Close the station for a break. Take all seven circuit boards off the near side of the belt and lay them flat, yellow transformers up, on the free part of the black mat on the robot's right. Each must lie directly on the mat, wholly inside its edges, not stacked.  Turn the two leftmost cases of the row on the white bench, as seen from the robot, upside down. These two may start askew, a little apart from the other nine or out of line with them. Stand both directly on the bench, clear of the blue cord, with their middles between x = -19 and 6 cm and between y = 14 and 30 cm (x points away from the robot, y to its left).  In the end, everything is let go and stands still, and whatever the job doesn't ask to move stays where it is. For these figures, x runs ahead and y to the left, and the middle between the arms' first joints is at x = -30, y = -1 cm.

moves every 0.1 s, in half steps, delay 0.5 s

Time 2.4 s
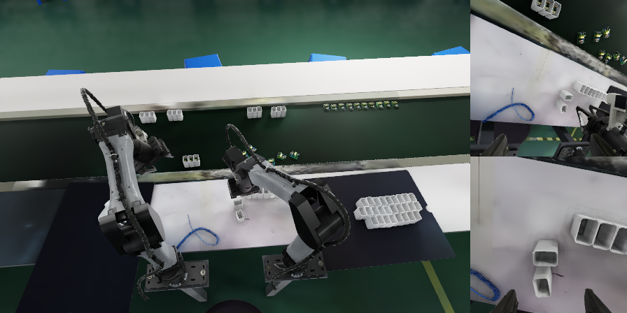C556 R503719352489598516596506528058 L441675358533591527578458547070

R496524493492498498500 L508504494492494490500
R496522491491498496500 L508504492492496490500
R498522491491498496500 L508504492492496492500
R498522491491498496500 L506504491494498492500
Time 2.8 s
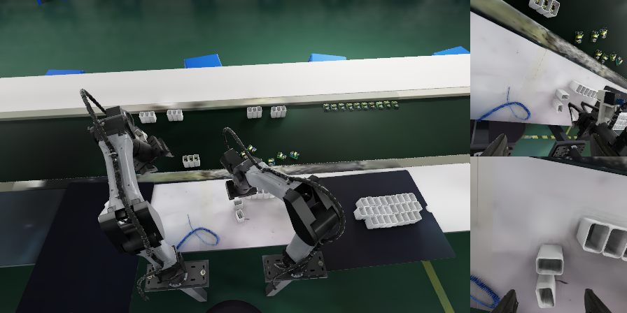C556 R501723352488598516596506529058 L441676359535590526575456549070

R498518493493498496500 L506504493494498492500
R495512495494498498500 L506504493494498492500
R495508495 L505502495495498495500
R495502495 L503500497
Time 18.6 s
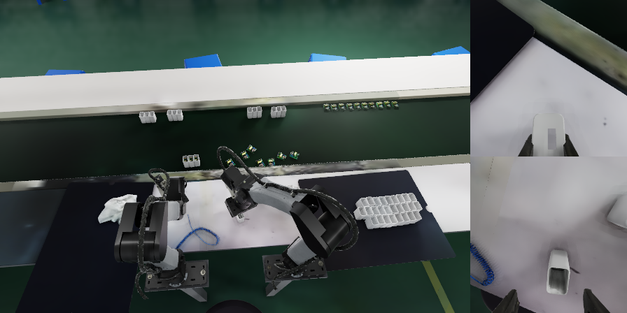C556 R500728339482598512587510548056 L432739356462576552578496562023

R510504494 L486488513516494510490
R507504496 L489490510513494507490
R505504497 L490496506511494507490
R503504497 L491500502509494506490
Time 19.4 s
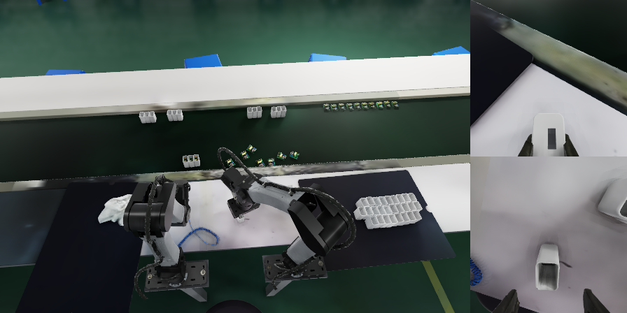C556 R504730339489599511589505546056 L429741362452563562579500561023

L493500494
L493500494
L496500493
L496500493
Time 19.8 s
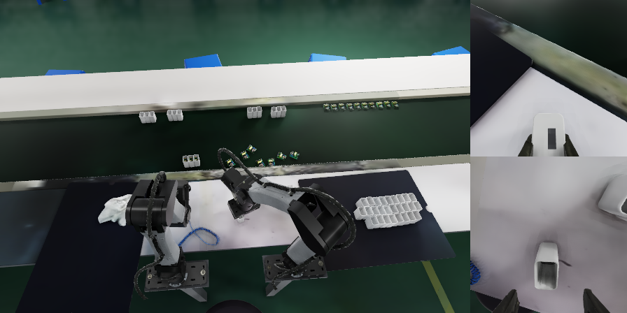C556 R504731338490599511589504546056 L428741363451560563579499562023

L495500495
L495498497
L497500497
hold
hold
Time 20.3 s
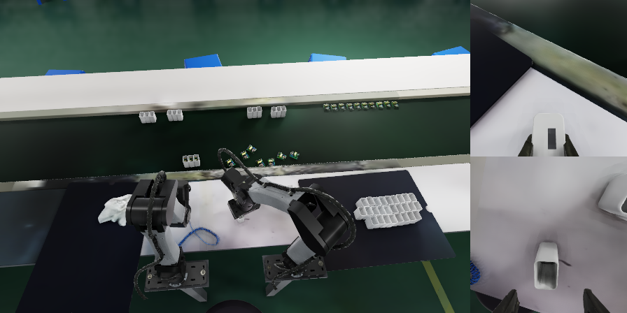C556 R504731338490599510589504546056 L428741363451560563578499562023

hold
hold
hold
L500504500
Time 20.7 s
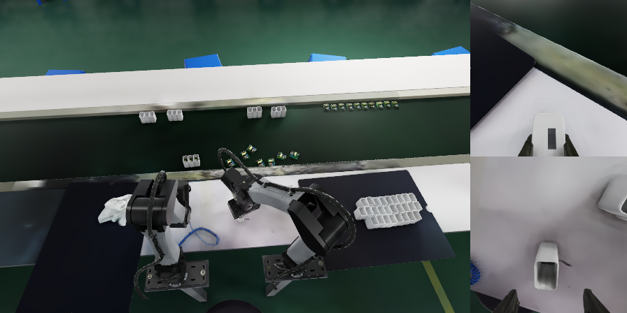C556 R504731338490599511589504546056 L428741362450559563578500563023

L500510500
L500500500
L500500500
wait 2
R496516499497502497500 L502500499498502499532
R495532497491506494500 L502500499498502499532
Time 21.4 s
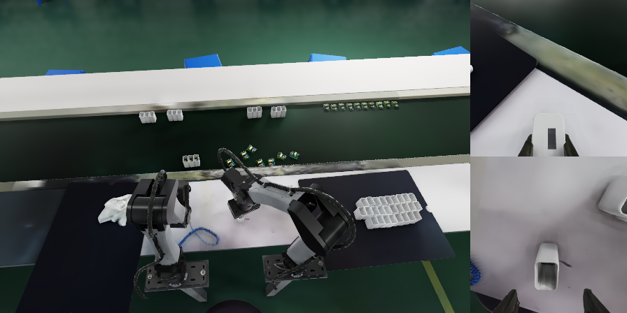C556 R504731338489599511589505546056 L427741362449559563577500563023

R495540497488506491500 L502500501500502500527
R494536498488506491500 L501490511506500500500
R489522503491502494500 L505466512509500498500
R485510510495502497500 L508450508509500498500
R482504512499502498500 L509442506508500500500
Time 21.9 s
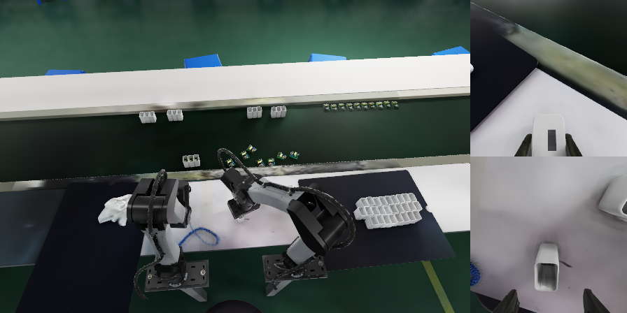C556 R504732338490599510589504546056 L427742361448560561577501563040

R485500509 L508460502
R488498507498500499500 L506480493
R488498507 L503484495
R490498508 L502476499
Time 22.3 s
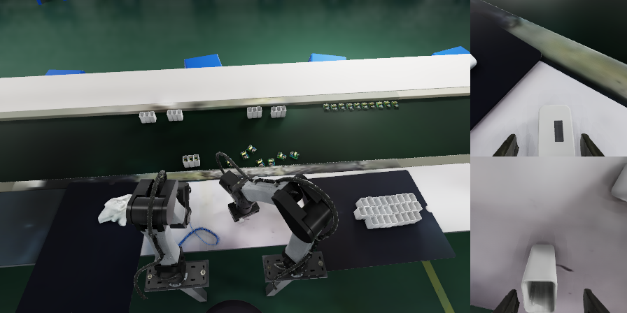C556 R505739337498600502590501544056 L427741360448561560577503563054

R492498506498500499500 L501472502
R490496506 L501470504
R490498506499502498500 L500470506504496499500
R492496506 L500470508506496500500
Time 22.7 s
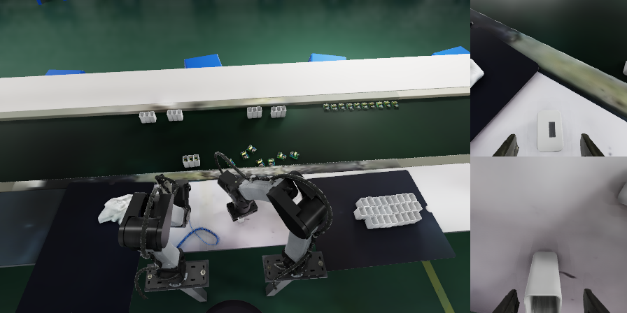C556 R504740338498600501590501544056 L429735360450560562578502562054

R493496504 L499476510506496500500
R493494504 L501482511506496500500
R493494502498500499460 L501484513506496500500
R493494502498500499460 L500482515508496500500
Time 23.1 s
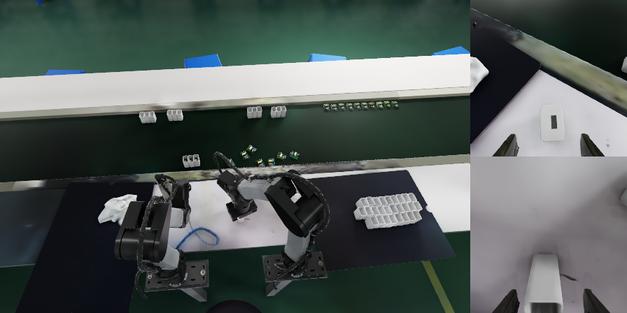C556 R504741338499600500590501544056 L429732358450561562579502562054

R493494502500500500462 L498480516508496500500
R495494503500500500477 L498480516510496501500
R498496499498500499477 L498482514508498500500
R498498499498500499477 L500488508506498502500
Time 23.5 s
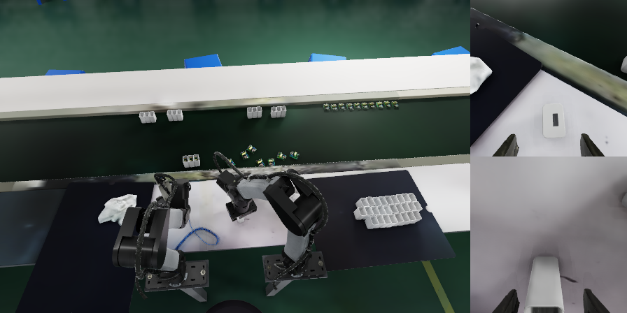C556 R504741338500600500590500544047 L429731358450561561579503562054

L500492506
L500494506
L499496504
hold
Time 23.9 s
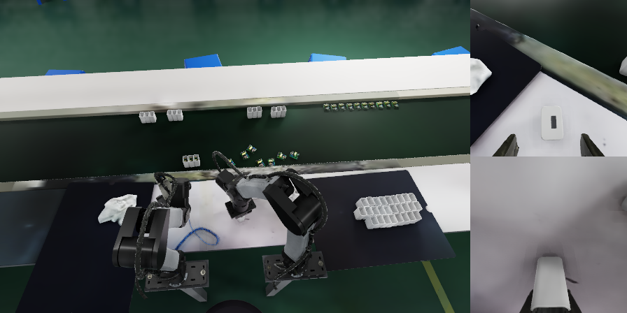C556 R503741338499600500590500544023 L429730358449561561578502563054

hold
R500468500510500509490 L502484501496498484518
R498436501522500520490 L504468501492498469518
R498414501524502533490 L515456500487498455510
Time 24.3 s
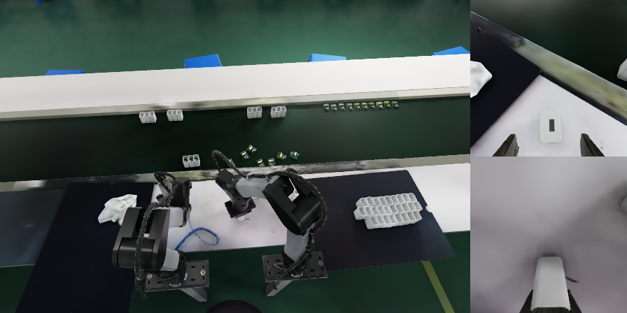C556 R503741338500600500590500544023 L429729359449559562578501563054

R498406501522502541490 L521468489478498449500
R495426511513502545490 L538496475467502444500
R495444517504502547490 L544512466460502440500
R489458526500498548490 L553512464463502438500
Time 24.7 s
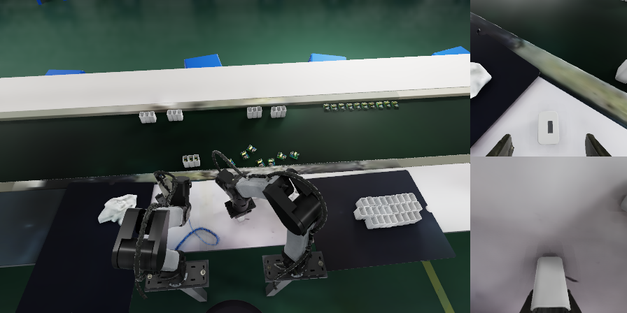C556 R503739338499600501590501544023 L430727361450560562577498564066

R476460535502496554490 L558504468465502437500
R464460544506494557490 L563506471467502437500
R460460549507492560490 L567510472467500437500
R457460555510492563490 L571514473467500437500
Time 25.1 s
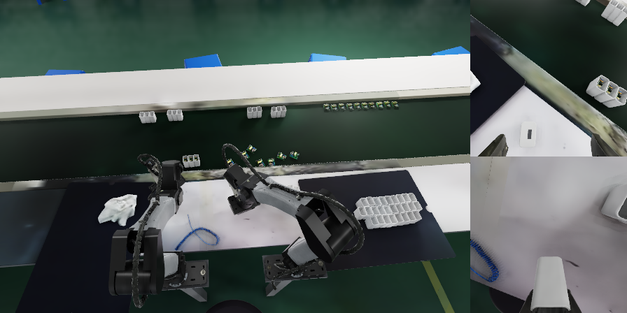C556 R502725339478597512590515542023 L431714365462568562573481566071

R456464559510492563490 L571512475467498437500
R456466559510492563490 L570506477469498438500
R456466559510494563490 L571502482471498437500
R458462557513494561490 L572500480471498437500
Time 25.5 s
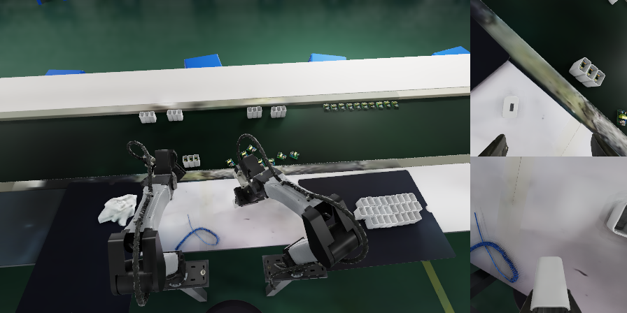C556 R501720345458590510585536538023 L437709366482581555566469568071

R460460558513496561490 L571498482471498437500
R463458554514496557490 L572496484471498437500
R468458551512496555490 L574494485473496437500
R472460544512498549490 L576496487474496435500
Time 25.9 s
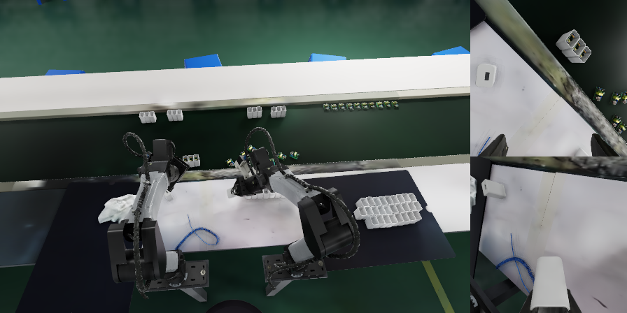C556 R496717353435576511573558536023 L446707366503588547556459572071

R477460539513498543490 L576496487474496435500
R483462533513498537490 L577498491474498435500
R488464530514498535490 L576498493474496435500
R491470527513498530490 L576502495474496433500
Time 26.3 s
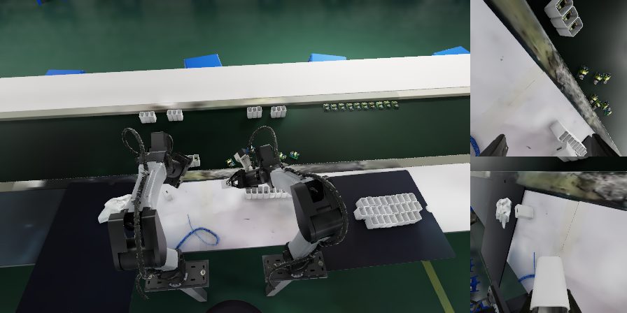C556 R491715361419557511557574536023 L454705368526588540543453577071

R494474521512498526490 L575502499476496434500
R498476516511498520490 L574506501479498432500
R502476509511500513490 L572512500479498432500
R503482505510500509490 L569518496478500441500
